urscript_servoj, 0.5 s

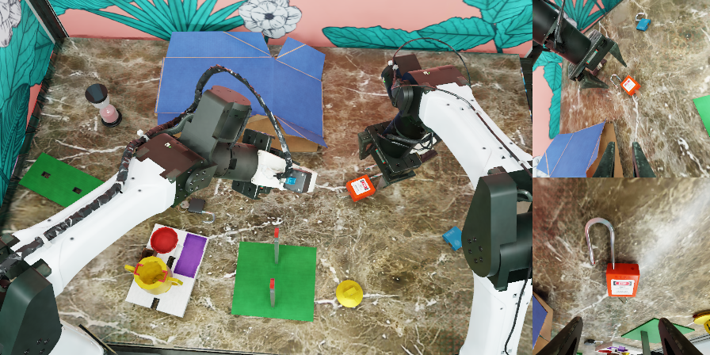R joints 15 125 103 -71 -15 77, 385 -161 78, -12 24 -96, -89 -45 0, 66. L joints -33 95 71 -23 30 71, 326 -2 188, 23 -74 -64, -83 20 -52, 16. Camera -3 3 873, 41 5 -91, 6 -100 -2
servoj([0.2566, 2.1755, 1.7991, -1.2437, -0.2575, 1.3493]) # right
rq_move(82) # right
servoj([-0.5696, 1.6552, 1.2351, -0.4071, 0.5183, 1.2428]) # left
rq_move(214) # left

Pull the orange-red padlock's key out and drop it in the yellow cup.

servoj([0.2734, 2.2055, 1.6677, -1.0502, -0.2596, 1.3673]) # right
rq_move(83) # right
servoj([-0.5696, 1.6552, 1.2331, -0.4067, 0.5188, 1.2406]) # left
rq_move(212) # left
